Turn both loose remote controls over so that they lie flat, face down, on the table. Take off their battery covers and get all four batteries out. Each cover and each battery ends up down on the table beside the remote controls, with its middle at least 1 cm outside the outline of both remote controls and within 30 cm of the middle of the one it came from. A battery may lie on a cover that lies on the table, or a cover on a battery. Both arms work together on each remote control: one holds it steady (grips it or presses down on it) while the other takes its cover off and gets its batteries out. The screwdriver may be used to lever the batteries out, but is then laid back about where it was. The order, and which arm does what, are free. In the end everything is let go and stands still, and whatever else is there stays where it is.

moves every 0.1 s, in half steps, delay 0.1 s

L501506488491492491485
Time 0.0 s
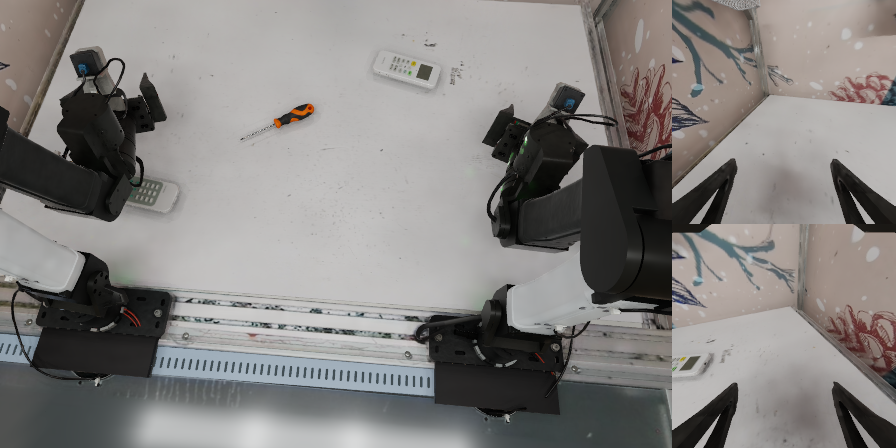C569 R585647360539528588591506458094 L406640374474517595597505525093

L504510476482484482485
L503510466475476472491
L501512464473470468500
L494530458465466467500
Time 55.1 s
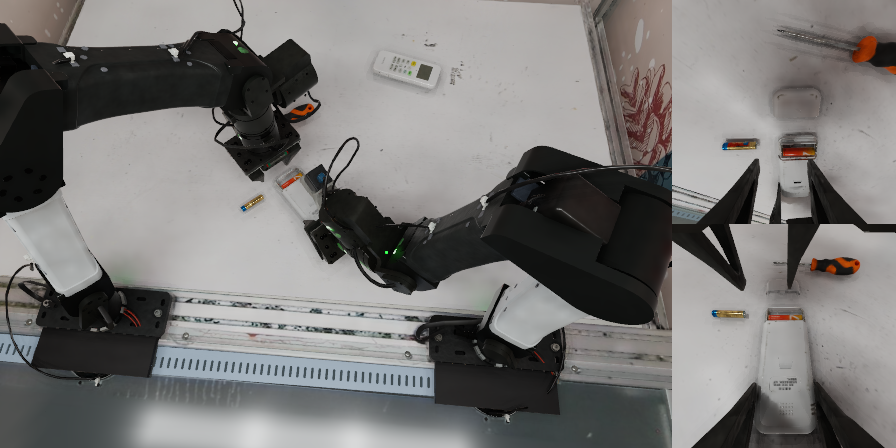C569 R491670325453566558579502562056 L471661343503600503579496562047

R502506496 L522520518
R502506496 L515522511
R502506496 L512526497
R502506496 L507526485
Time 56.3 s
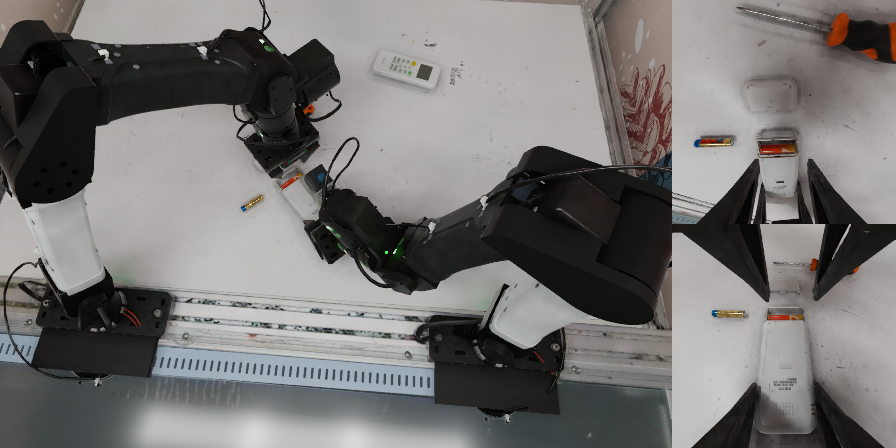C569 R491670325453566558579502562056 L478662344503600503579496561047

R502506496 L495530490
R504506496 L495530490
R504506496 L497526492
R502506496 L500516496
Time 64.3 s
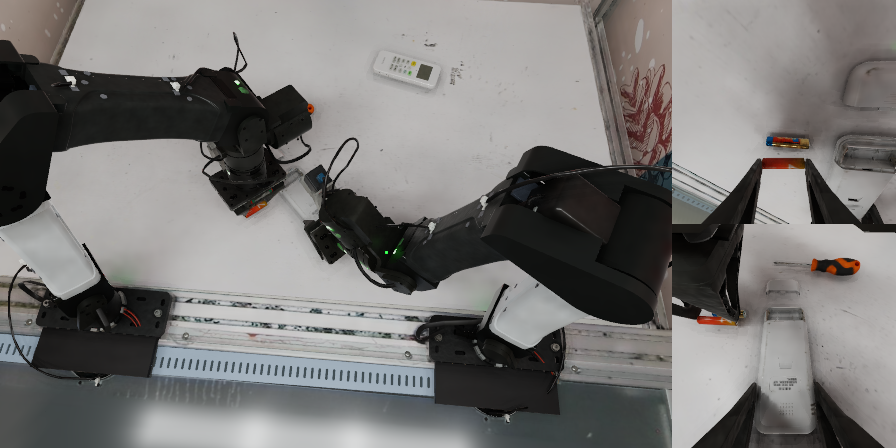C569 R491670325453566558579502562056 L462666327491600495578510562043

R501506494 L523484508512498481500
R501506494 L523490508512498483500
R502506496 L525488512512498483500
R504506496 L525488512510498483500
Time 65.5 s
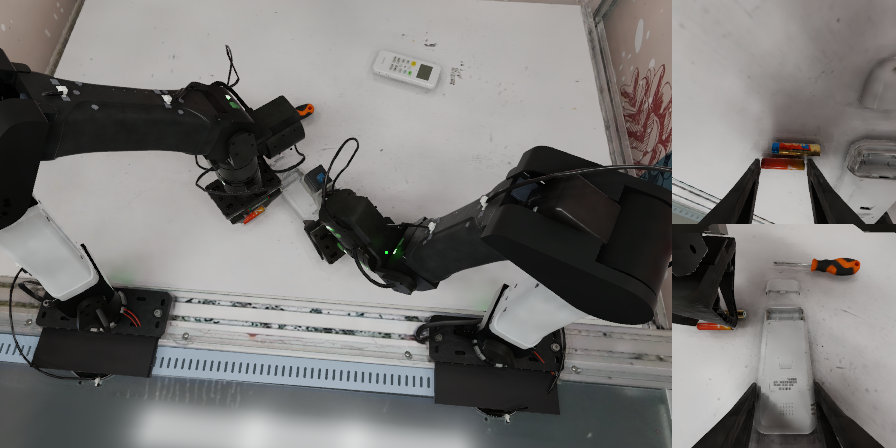C569 R491670325453566558579502562056 L461670326494600498578506562050

R502506496 L525484514509500487491
R502506496 L523482510507498489491
R502506496 L517482508505498491495
R502506496 L513482505503500492500
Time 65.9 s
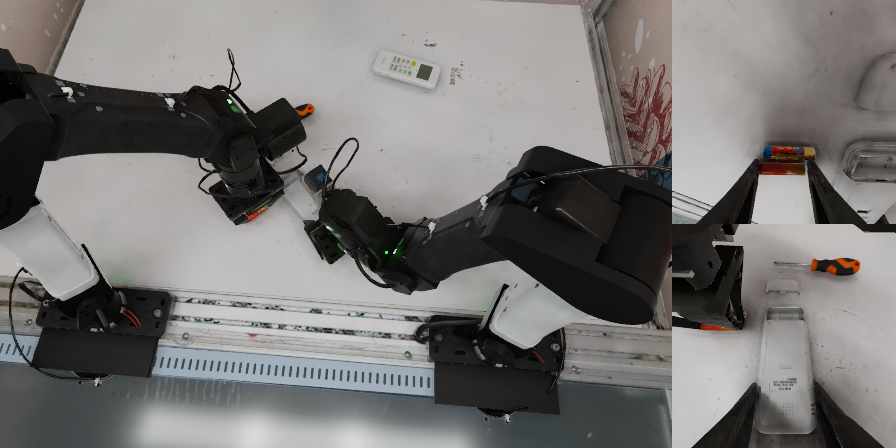C569 R491670325453566558579502562056 L462670327497600500578503563047

R502506496 L511484505503500494500
R502506496 L508488503
R501506494 L504494502
R501506494
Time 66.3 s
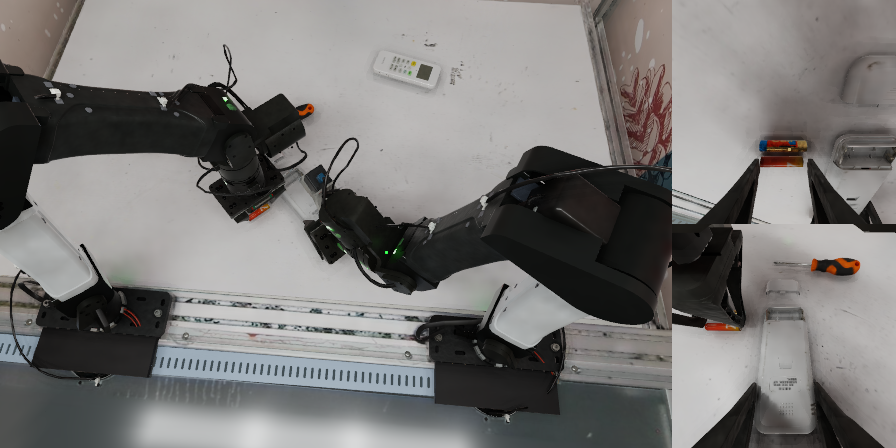C569 R491670325453566558579502562056 L463669328499600502578499563047

R502506496
R504506496
R504506496
R502506496
R502506496
R501506494
R501506494
R502506496
R504506496
R502506496
R502506496
R502504496 L500486500
R502500496 L500470500
R501498494 L496454500500500500533
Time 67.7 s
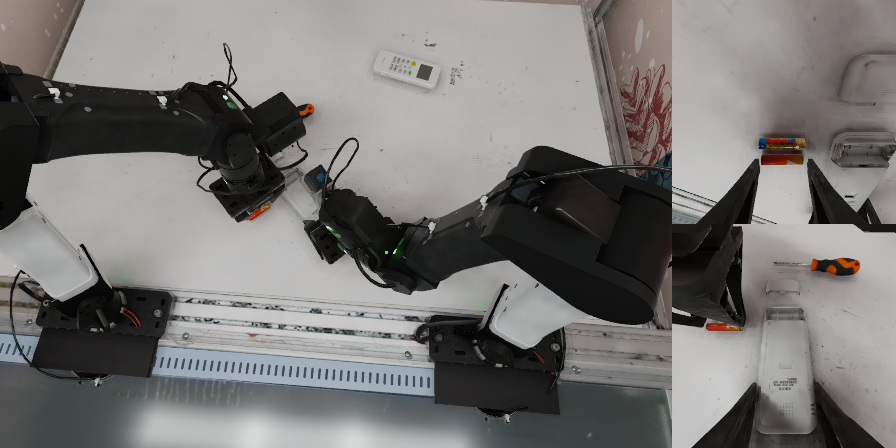C569 R491670325453566558579502562056 L464668328500600501578499563047

R501496494 L490448501500500500533
R502496496498498498524 L476442500498500502518
R500496496498498498524 L466438501
R496496496498496500518 L458432504
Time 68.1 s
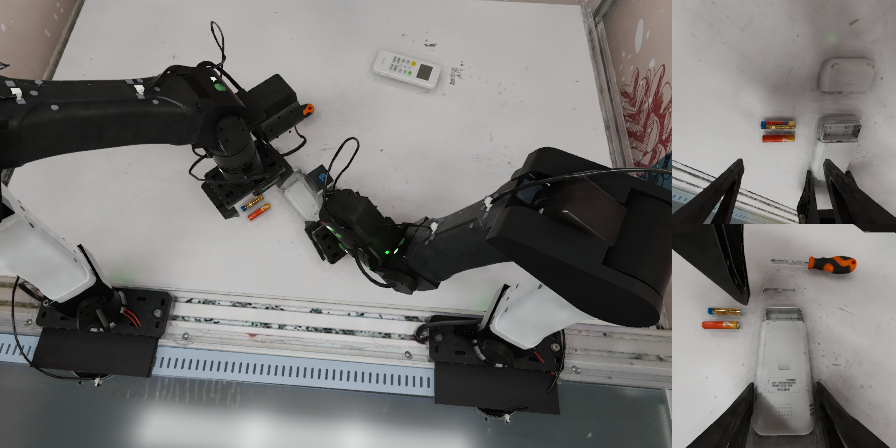C569 R492670325455567559580500560069 L464659328502600503578497563079

R487496493498492502500 L454430506
R487496491498492502500 L464456499496502504500
R487496491496492502500 L473482495495504507500
R489480487496492502500 L481502492495504507500
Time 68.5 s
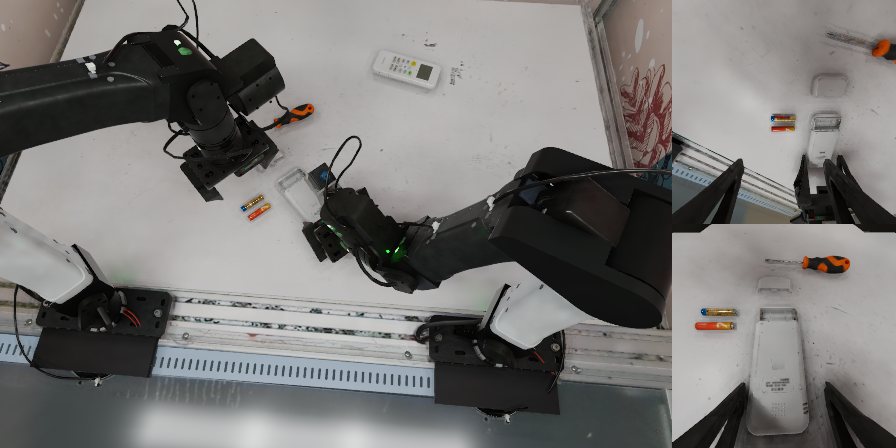C569 R493670326456567560581500559078 L460648330502600503577496564079

R492462483496492502500 L488506497496502504500
R493450491495496507500 L492506501
R486438505493502513500 L494506503
R475430535490514523500 L494506503
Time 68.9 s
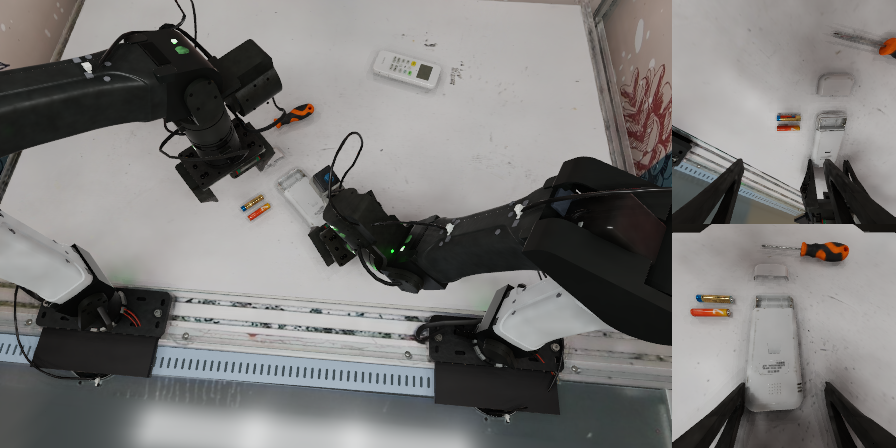C569 R497670323461573556581497559078 L459648329501600502578498563079

R464422560487524533500 L496506500
R458412582486536542500 L498506500
R449402595487540550500 L498506498
R435402581499528550500 L498506498
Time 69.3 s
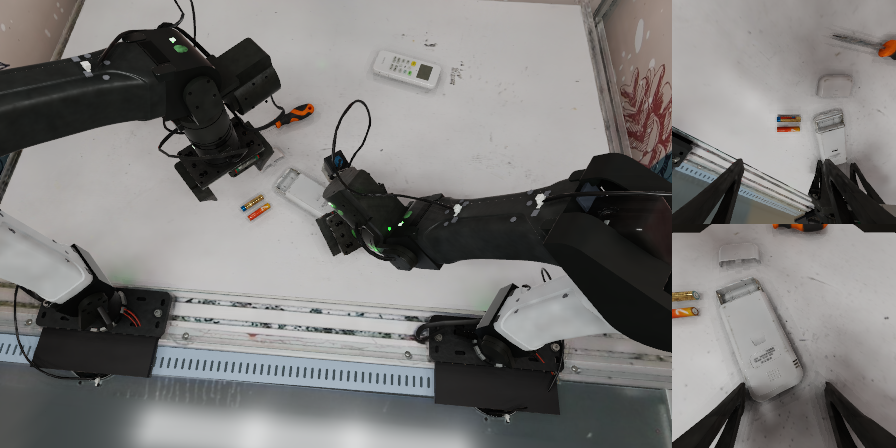C569 R502670327472582550588501547078 L458648329501600502578498563079

R430398585501530554500 L498506498
R433398593501534554500 L498504498
R428398587507526554500 L498504498
R429400577515518549500 L500504500
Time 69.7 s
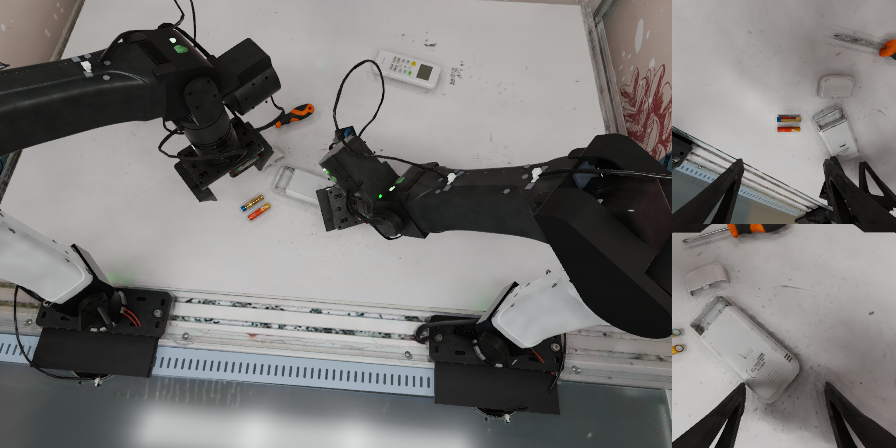C569 R503668333477586545595510529078 L458648329501600502578498563079

R433402579513520549500
R433396599509530553500
R427392599515526553500
R430398583521516548500
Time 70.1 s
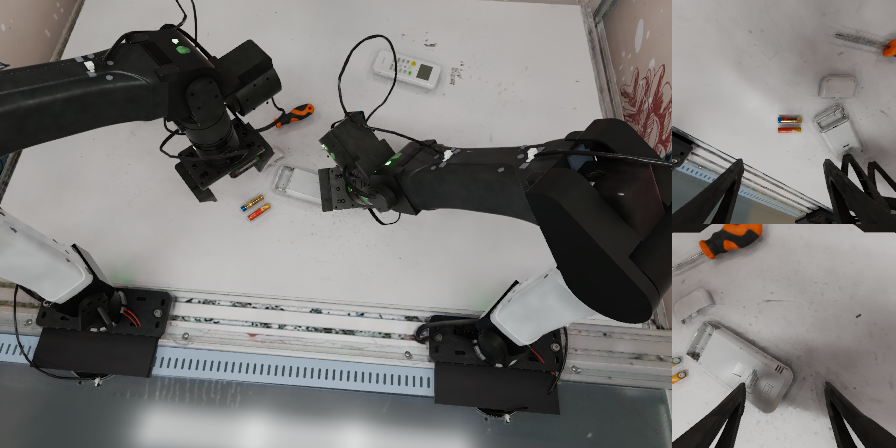C569 R504667338479589541598516515078 L458648329500600501578499563079

R436402583517520547500
R439400600511530549500
R436396603517526549500
R436400589523516546500
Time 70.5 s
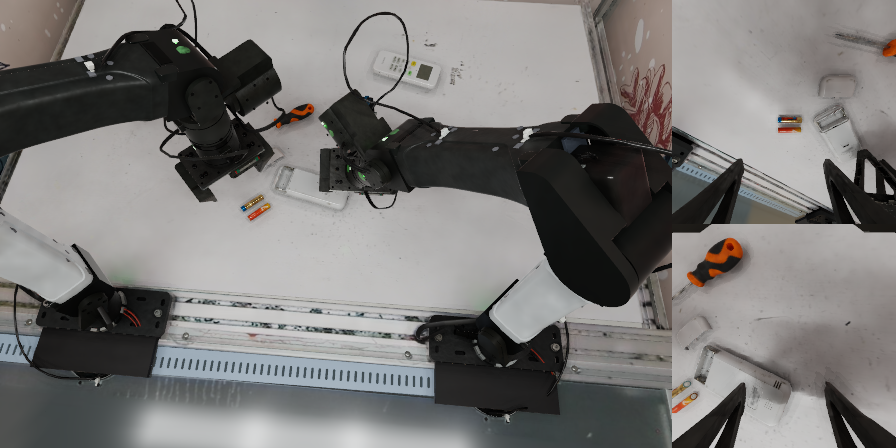C569 R504665343480590538598521501078 L458648329500600501578499563079

R442406586521520546500
R446404604515530549500
R442400606519526546500
R441402592524518544500
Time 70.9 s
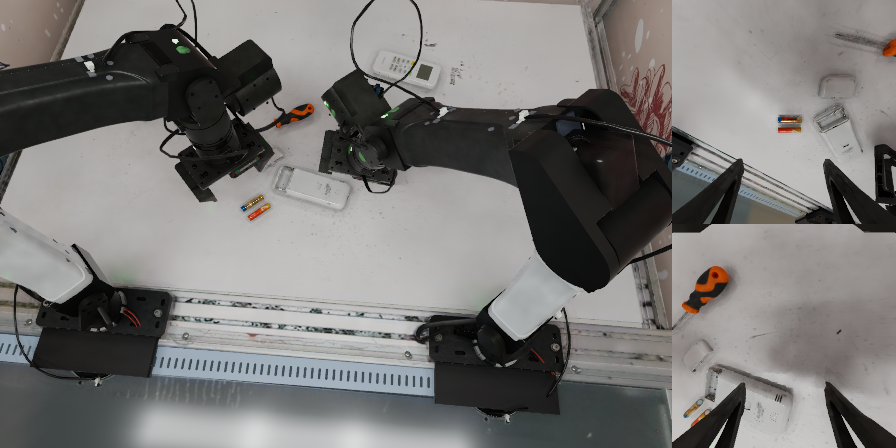C569 R506665348481592535596525487078 L458648329500600501578499563079

R447406592522522542500
R452408607516532545500
R448406608520528544500
R457408615521534546500
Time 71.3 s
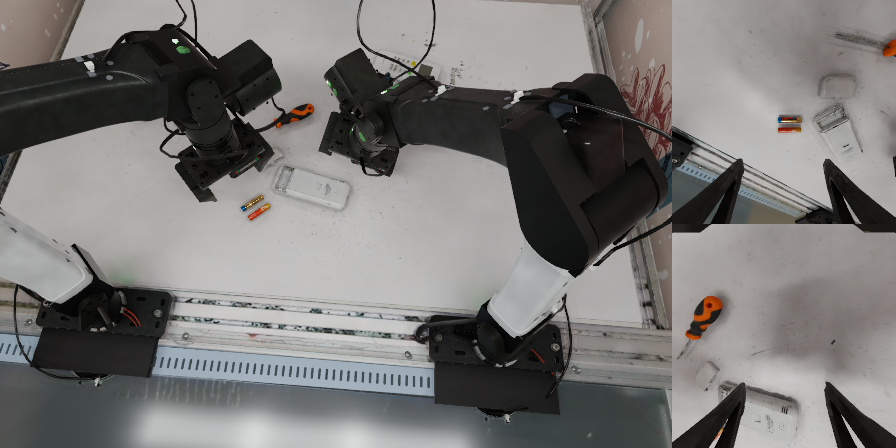C569 R507663355482593532591528469078 L458648329500600501578499563079

R463412614516536545500
R456412607520528542500
R463412614520534542500
R469414614518538542500
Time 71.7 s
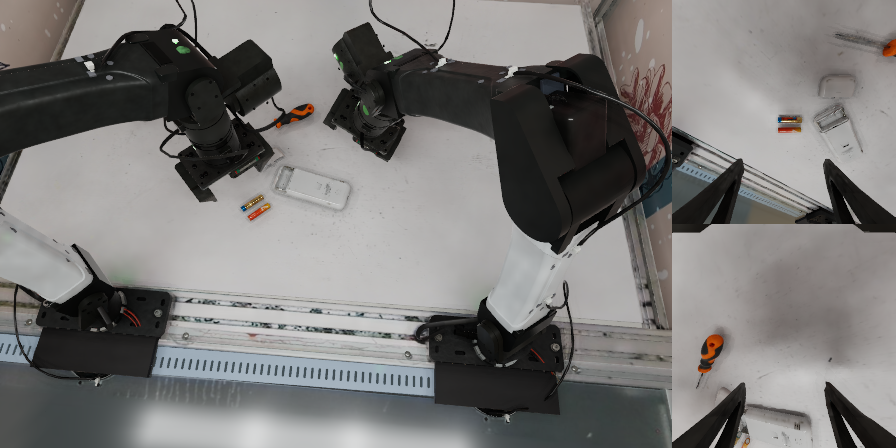C569 R509663360483594529584529454078 L458648329500600501578499563079

R474416627516544545500
R481420632514548545500
R486424628514550545500
R486424624514550543500
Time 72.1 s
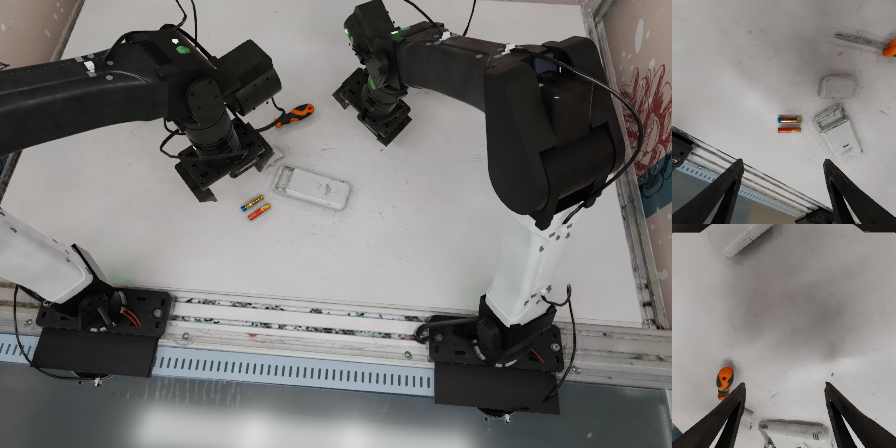C569 R513663369483595525569530434078 L458648329500600501578499563079

R487426620514550543500
R491428619514552543500
R495432619514552541500
R499434617514552539500
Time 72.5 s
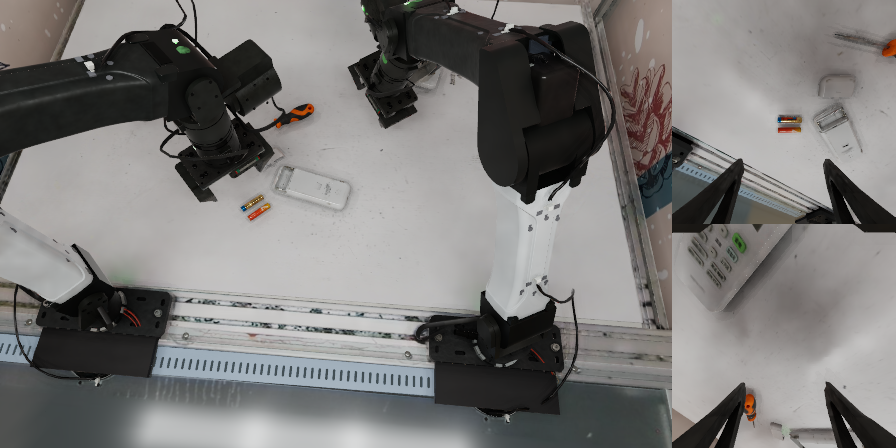C569 R518664377482596521546527415078 L458648329500600501578499563079

R501436616514552537500
R505436612516552537500
R507438612516554537500
R511440609515554535500
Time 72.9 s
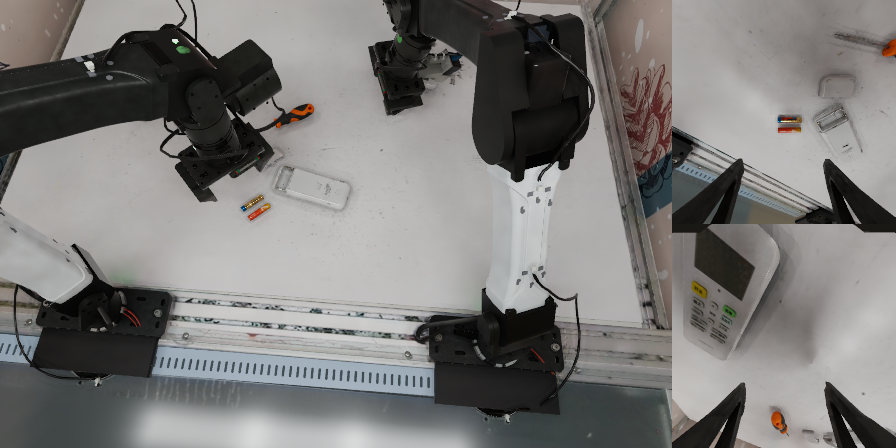C569 R524666385481597516520520404078 L458648329500600501578499563079

R509442610517550532500
R504442604519544530500
R499440597521538528500
R488436588526526524500
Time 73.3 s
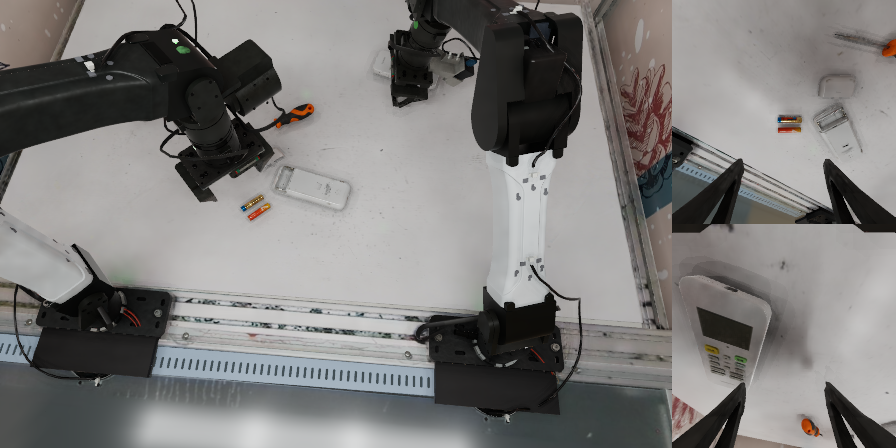C569 R530668390479597513494512401078 L458648329500600501578499563079

R486436586528522523500
R486436586530520521500
R489436590530518521500
R493438591532518519500
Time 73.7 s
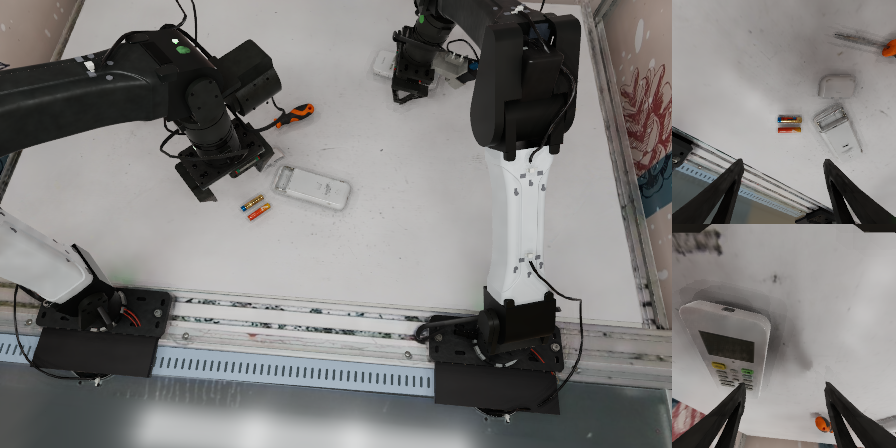C569 R532668392478597511483507402078 L458648329500600501578499563079

R495438591532518519500
R493440589532518519500
R488438588532514519500
R486438582534510517500
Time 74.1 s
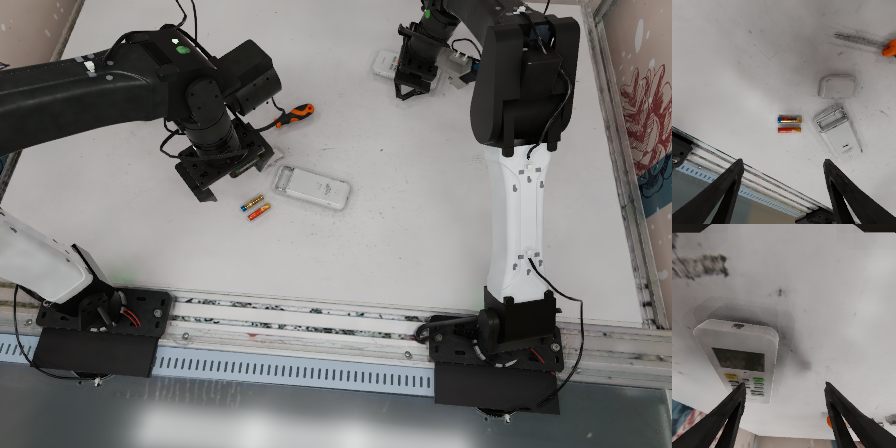C569 R534668394477597511475504403078 L458648329500600501578499563079

R483438578536506515500
R481440574535504513500
R483440574535504513500
R483440574535504513500
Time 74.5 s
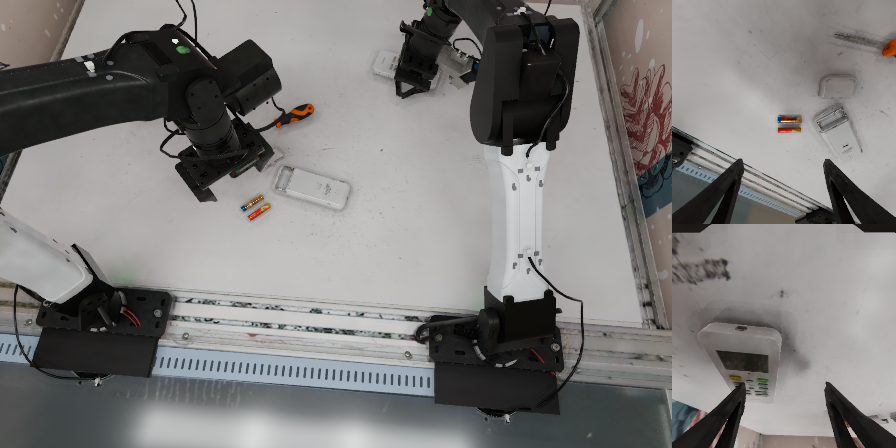C569 R534668395476596511472504404078 L458648329500600501578499563079

R485444570535502511500
R488456559529502509500
R491464549525500508500
R494468541520500504500
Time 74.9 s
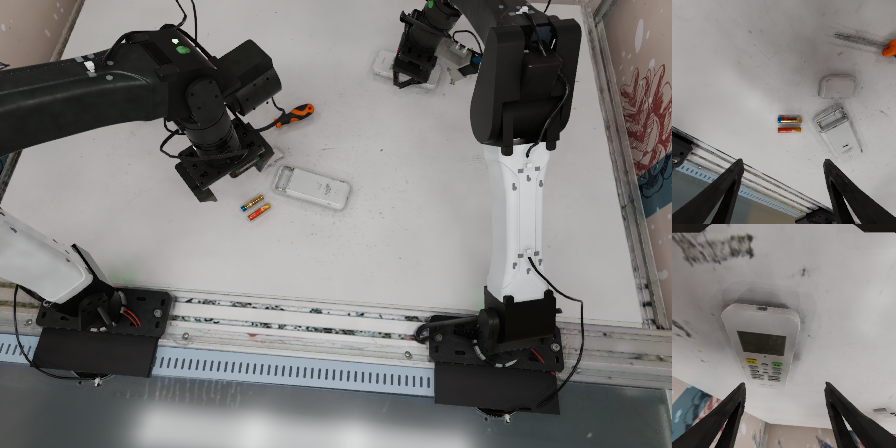C569 R532664399473595517471509405078 L458648329500600501578499563079

R495478531516500502500
R498484518512500501500
R499488510508500501500
R498492504
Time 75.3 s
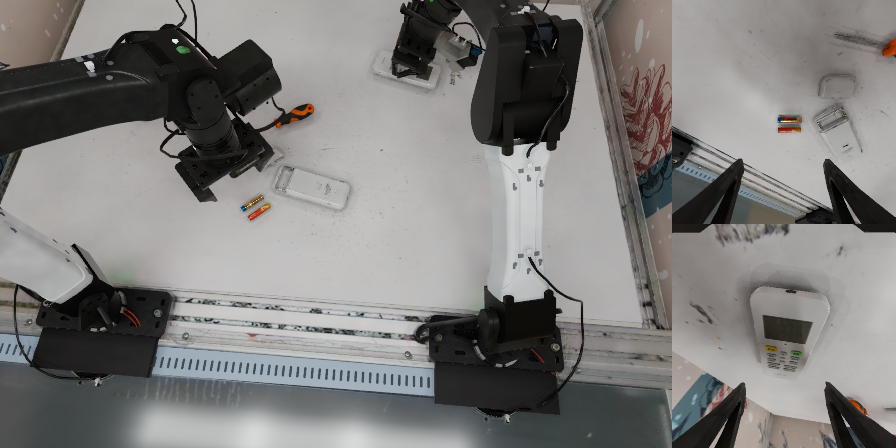C569 R532662404471593524470515406078 L458648329500600501578499563079

R500494496
R501496494
R501496494
R500496496
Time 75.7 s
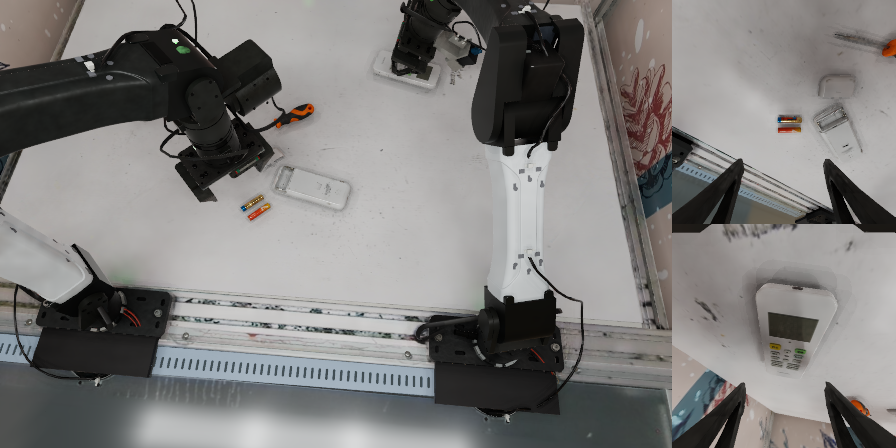C569 R532662404471592525470516406078 L458648329500600501578499563079

R500500496
R500502496
hold
hold
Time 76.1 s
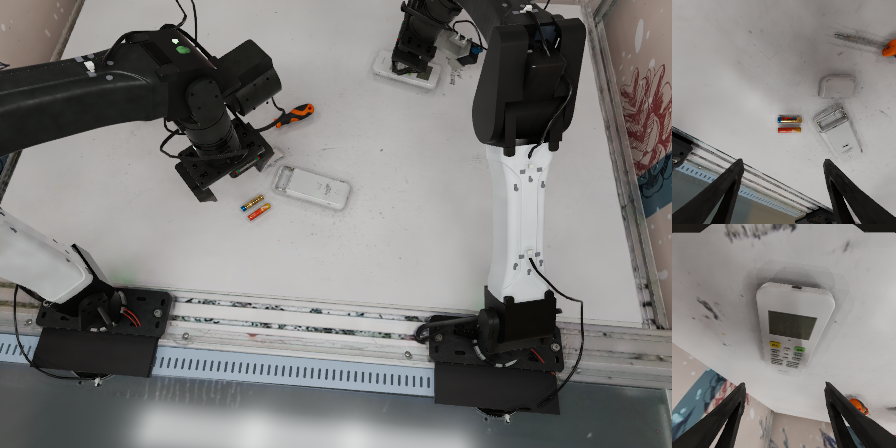C569 R532661404471592525470516406078 L458648329500600501578499563079

hold
R506516501492504503500
R511526505487506507500
R511526505487506507500
R511544505484506506500
R507566493480504504500
R501564492480502504500
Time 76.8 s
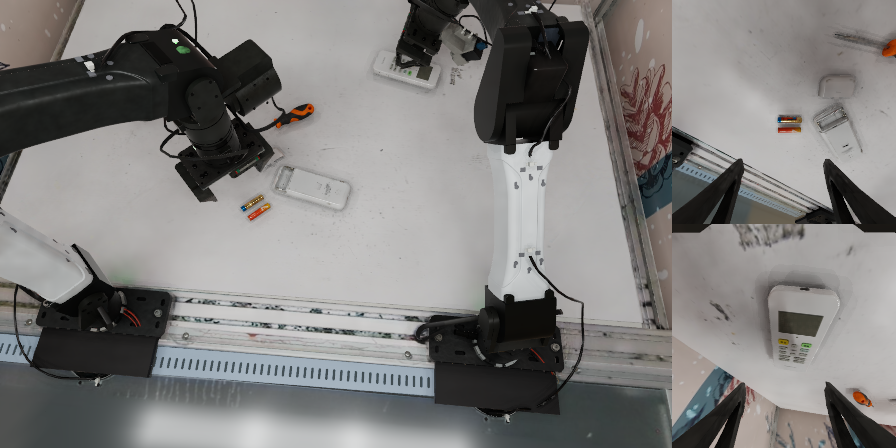C569 R534660406468591525466514407078 L458648329500600501578499563079

R499560492482500504500
R500552496486500503500
R500548498488500501500
R500550498486500501500
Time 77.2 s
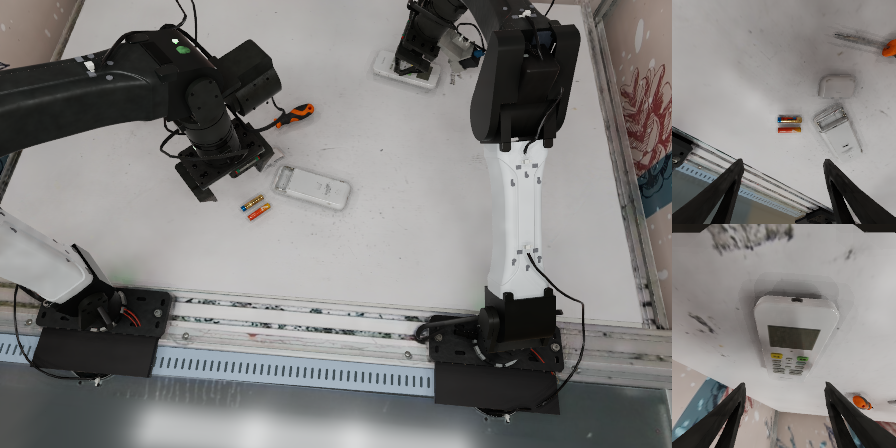C569 R533664405467592521466509406078 L458648329500600501578499563079

R500554496486500501500
R501556494484500502500
R503552490486500501500
R503546494488500501500
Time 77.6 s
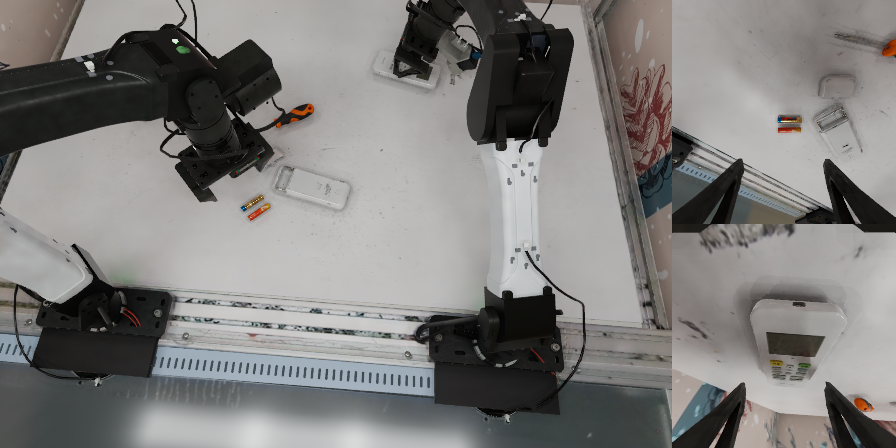C569 R533666406466592519466507406078 L458648329500600501578499563079

R501540492490500501500
R501540492490500501500
R501540494490500501500
R501540494490500501500
R501536494492500499500
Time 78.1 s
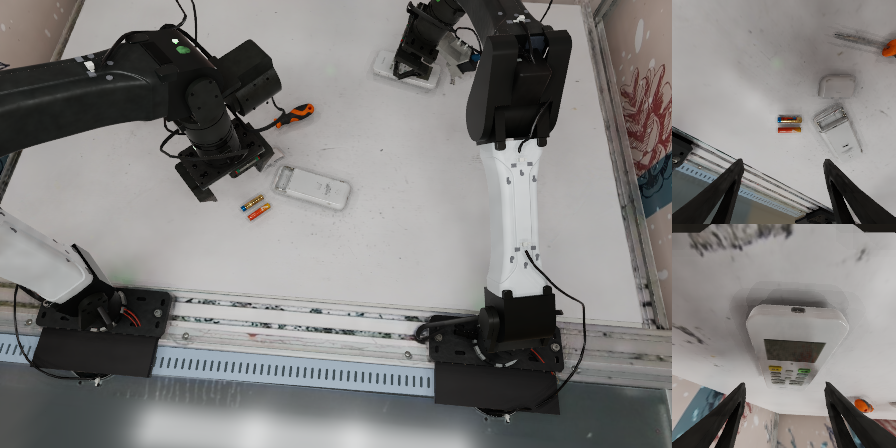C569 R533668405466592517466505406078 L458648329500600501578499563079

R501522494494500499500
R500504498
hold
hold
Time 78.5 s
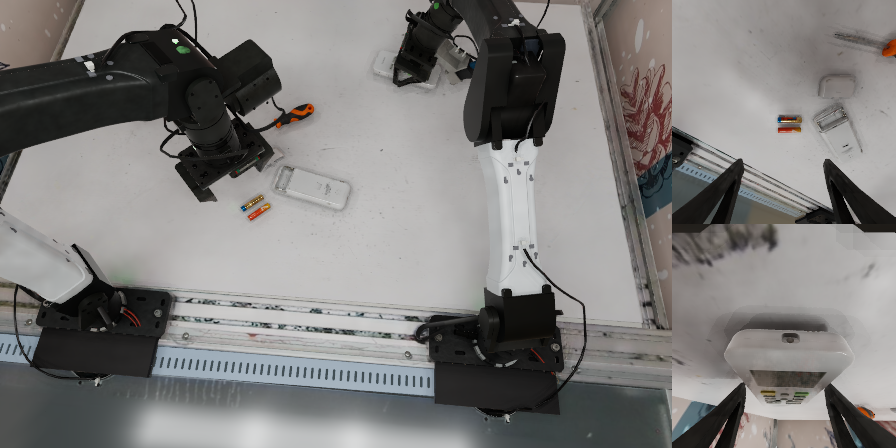C569 R533671404466593514466502406078 L458648329500600501578499563079

hold
hold
hold
hold
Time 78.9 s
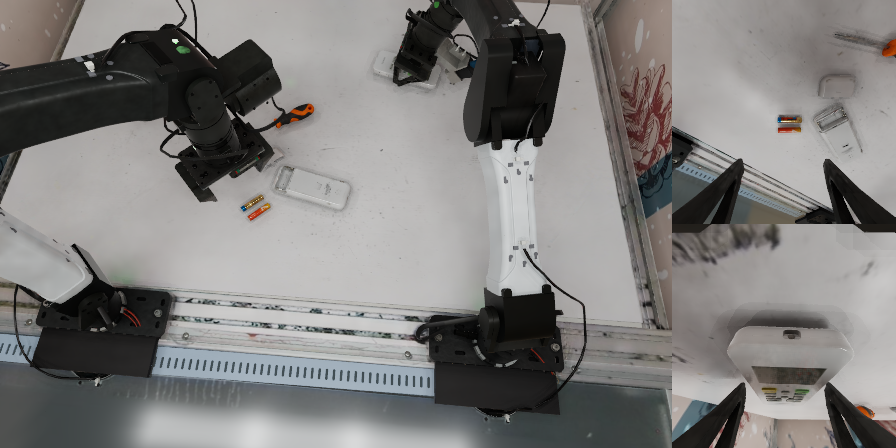C569 R533671404466593514466501406078 L458648329500600501578499563079

hold
hold
hold
R502500500500500500462
R502500500500502500462
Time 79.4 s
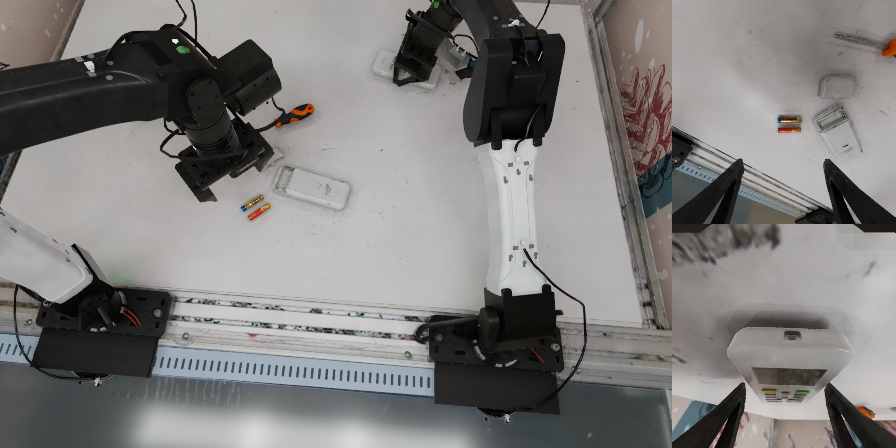C569 R533671405466593514466502406069 L458648329500600501578499563079

R500500500500500500480
R500500500500500500487
R500500500500500500487
R500500500500500500487
R496478484
R491456471
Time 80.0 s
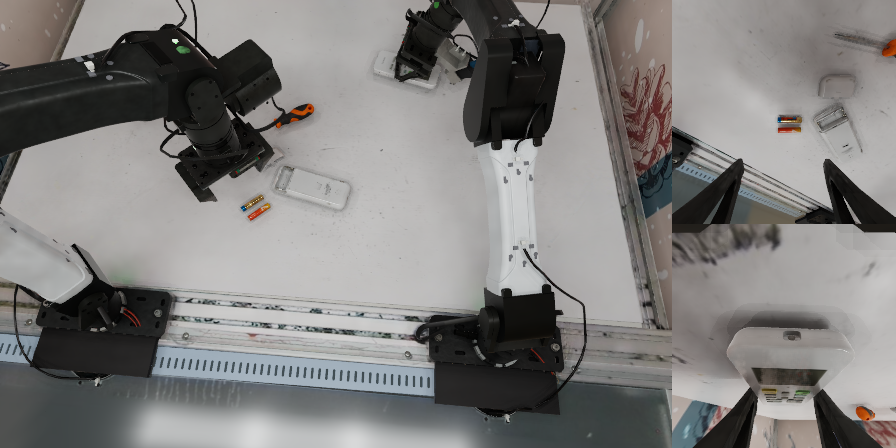C569 R533671405466593514466502406054 L458648329500600501578499563079

R490438457502498500490
R487418453504498498490
R482410462514488495490
R479408470521480492490
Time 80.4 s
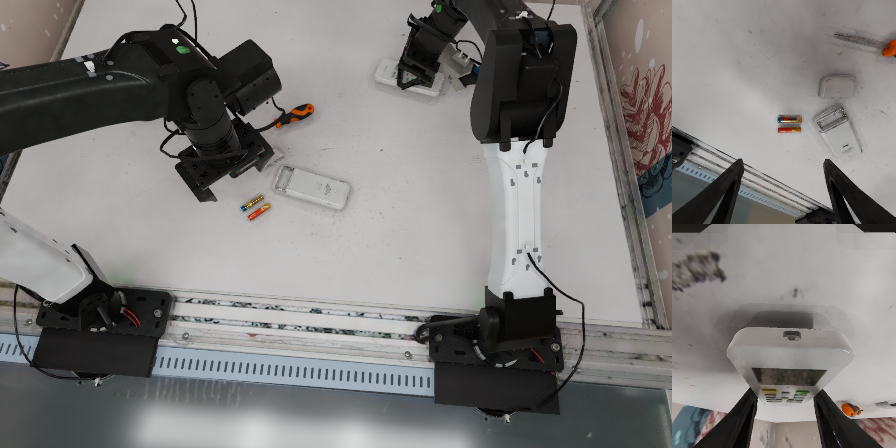C569 R534669398467594510466498406054 L458648329500600501578499563079

R481424472527468489490
R486442477531460485490
R488452481534454483490
R489454485536452480490
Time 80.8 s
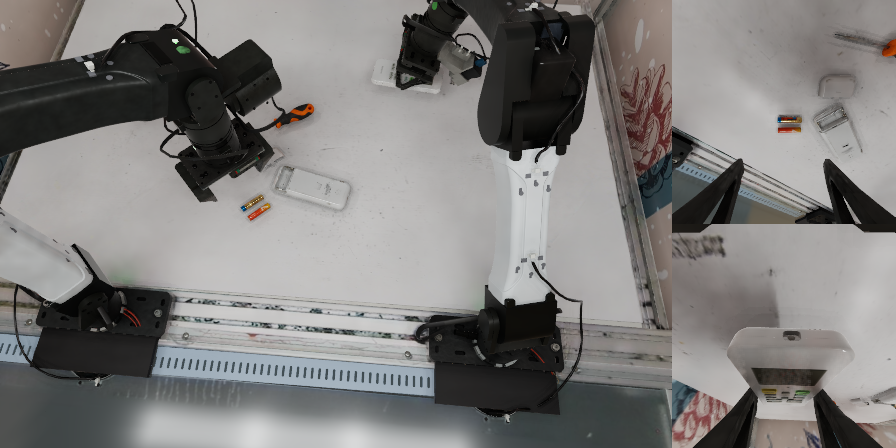C569 R531662391471595512482507402054 L458648329500600501578499563079

R487450487538450480490
R487446491540448480490
R487446493540448480490
R489448491540448480490
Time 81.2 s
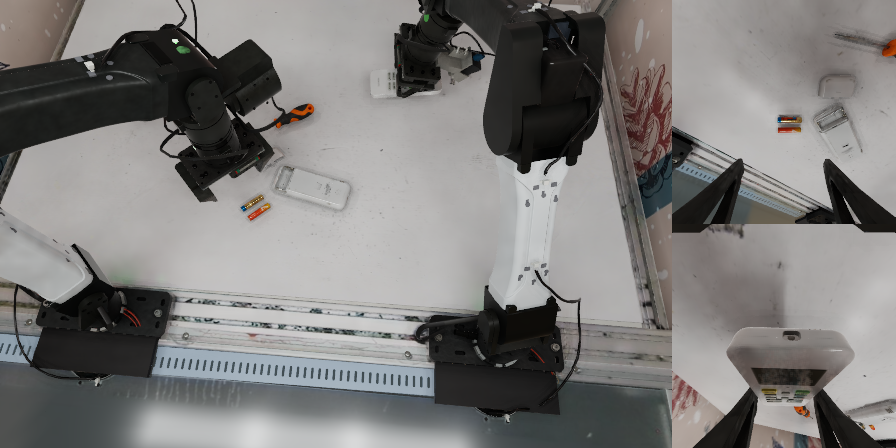C569 R530661387476596515503516401054 L458648329500600501578499563079

R489450491540448480490
R489450491540448480490
R487450493542448482490
R487450493542448482490
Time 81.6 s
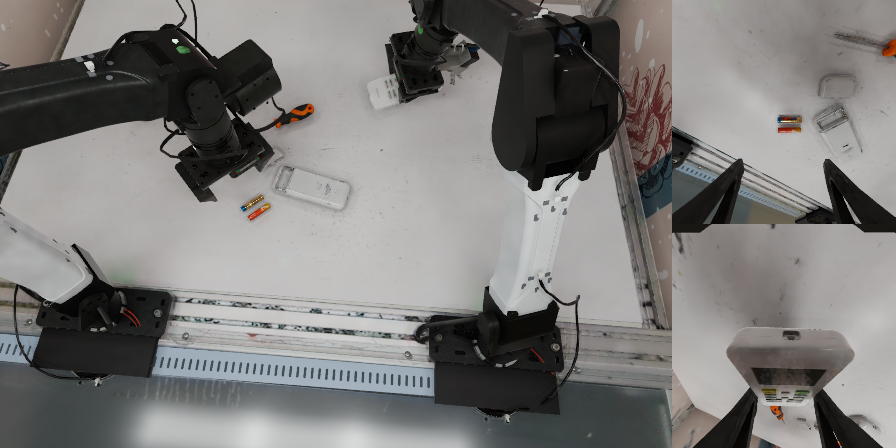C569 R529659382480596520529526408054 L458648329500600501578499563079

R487450493542448482490
R486448497544448480490
R486448497544448480490
R486448497544448480490
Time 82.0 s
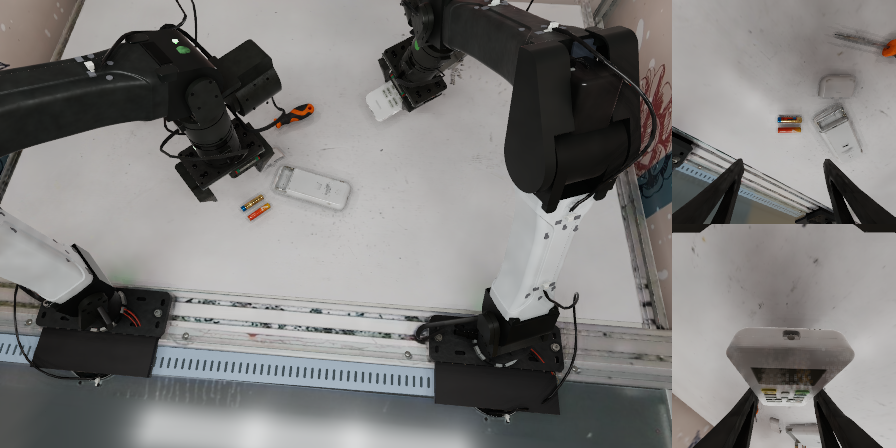C569 R528657378482595527552532421054 L458648329500600501578499563079

R486448497542448482490
R486448497542448482490
R484448498544448482490
R483448496544448482490
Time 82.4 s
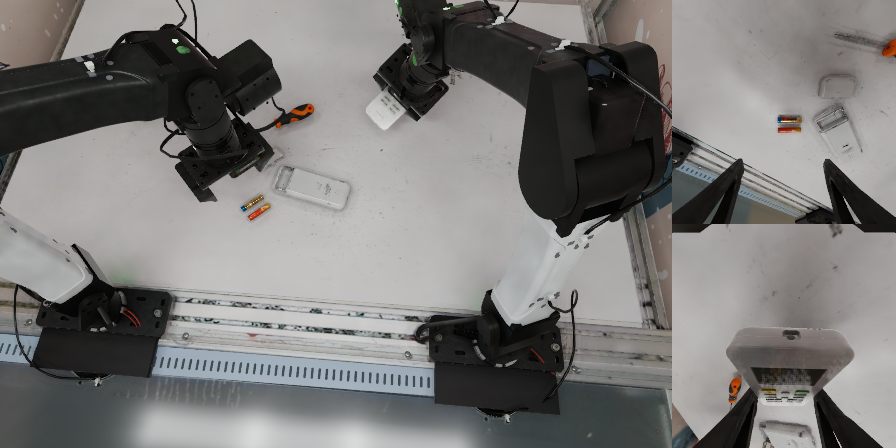C569 R526655374483593533573535441054 L458648329500600501578499563079

R482448496544448482490
R482448498544448482490
R482448498544448482490
R482448498544448482490
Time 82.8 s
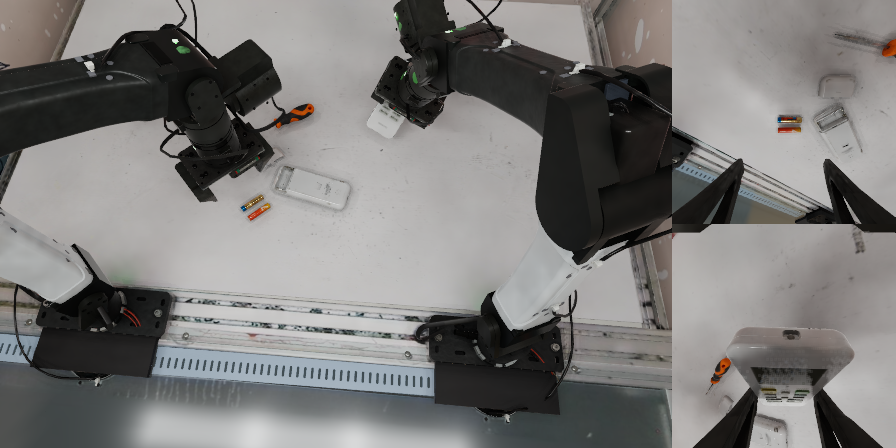C569 R525653369482590540588533465054 L458648329500600501578499563079

R480448498545448484490 L527492507489500489500
R480448498545448484490 L556484517478500478500
R482450506539462488490 L554486517478500480500
R480450504539462490490 L561486512473502474500
